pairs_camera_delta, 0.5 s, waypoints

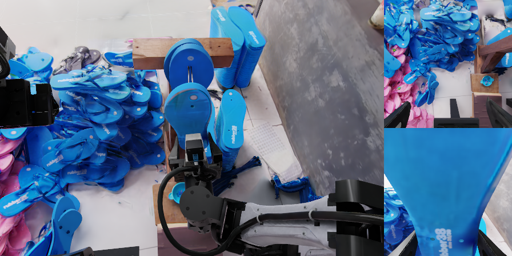R 3 27 567, -8 -85 52, 99 -11 -1, 70. L -287 -31 419, -9 2 100, 99 -8 9, 92. Camera 951, 5 -46 -88

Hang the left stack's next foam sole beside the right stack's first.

R: position x=-2 y=-7 z=-8 rotation rx=+0.6 ry=-1.3 rz=+0.7 grip=-41 | L: position x=+0 y=+0 z=+0 grip=+1
